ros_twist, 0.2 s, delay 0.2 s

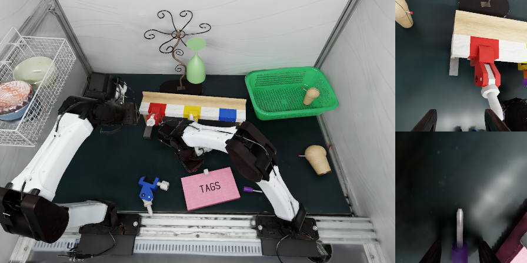R 233 30 15, 3 -11 -99, -79 -61 4, 43. L 308 241 236, 54 -15 -83, -2 -99 17, 55. Camera -153 -1 861, 54 1 -84, 2 -100 0

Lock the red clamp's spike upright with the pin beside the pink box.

right_twist: {linear: {x: -0.026, y: -0.044, z: 0.104}, angular: {x: -0.01, y: -0.01, z: -0.02}}
right_gripper: {position: 0.040}
left_twist: {linear: {x: 0.000, y: 0.000, z: 0.000}, angular: {x: 0.00, y: 0.00, z: 0.00}}
left_gripper: {position: 0.056}
